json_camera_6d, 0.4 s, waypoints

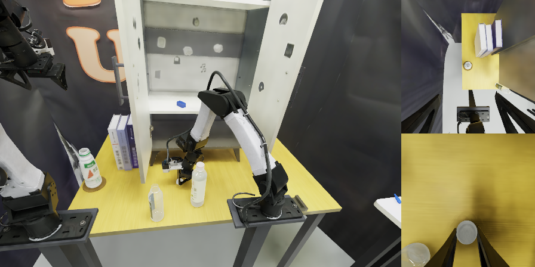R -99 226 865, -40 81 43, -19 -54 82, 32. L -464 -143 539, -11 53 84, 99 -3 14, 92. Camera 683, 7 -85 -52
{"right": {"position": [-0.099, 0.226, 0.865], "rotation": [-0.895, -0.251, -0.369, -0.188, -0.536, 0.823], "gripper": 0.032}, "left": {"position": [-0.464, -0.143, 0.539], "rotation": [-0.101, -0.849, 0.518, 0.989, -0.029, 0.145], "gripper": 0.092}}

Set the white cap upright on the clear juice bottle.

{"right": {"position": [-0.088, 0.204, 0.864], "rotation": [-0.894, 0.332, -0.300, -0.442, -0.554, 0.706], "gripper": 0.000}, "left": {"position": [-0.464, -0.143, 0.539], "rotation": [-0.100, -0.850, 0.517, 0.989, -0.029, 0.144], "gripper": 0.092}}
